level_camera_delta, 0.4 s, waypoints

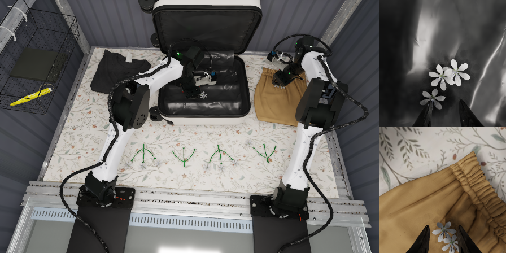R 392 807 662, -18 93 32, 74 -9 67, 34. L 22 813 591, 25 96 14, 30 6 -95, 34. Camera 862, 0 88 47, 100 0 0

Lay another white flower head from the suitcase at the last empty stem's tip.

R506500497498501499499 L499491518508498500500
